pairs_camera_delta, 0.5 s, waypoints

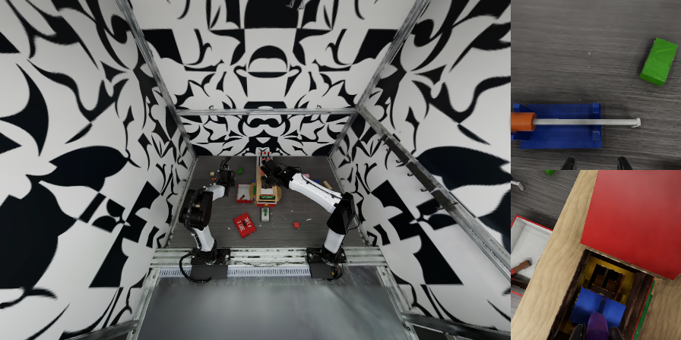R 68 66 840, -20 14 97, 92 -30 23, 14. L -189 66 1005, -7 -16 98, 100 -8 6, 26. Camera 904, 1 -62 -78

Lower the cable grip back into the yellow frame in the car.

R: position x=+0 y=+3 z=+11 rotation rx=+1.2 ry=-1.4 rz=+0.5 grip=-14 | L: position x=+0 y=-1 z=+0 rotation rx=+0.1 ry=+0.1 rz=+0.2 grip=+1
